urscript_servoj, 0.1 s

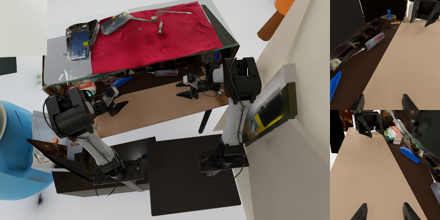R joints -3 117 57 -19 -75 -87, 347 -81 109, 10 96 -26, 99 -6 15, 47. L joints 22 103 35 7 71 68, 331 193 111, 51 -81 -29, -86 -49 -15, 50. Camera -165 25 889, 46 -3 -88, -11 -99 -2
servoj([-0.0501, 2.0382, 1.0017, -0.3334, -1.3015, -1.5222]) # right
rq_move(128) # right
servoj([0.3865, 1.8000, 0.6188, 0.1268, 1.2334, 1.1811]) # left
rq_move(120) # left

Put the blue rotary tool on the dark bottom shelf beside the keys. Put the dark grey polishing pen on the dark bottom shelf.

servoj([-0.0630, 2.0212, 0.9571, -0.3101, -1.2668, -1.5363]) # right
servoj([0.3943, 1.7676, 0.5975, 0.0862, 1.2317, 1.2206]) # left
rq_move(117) # left
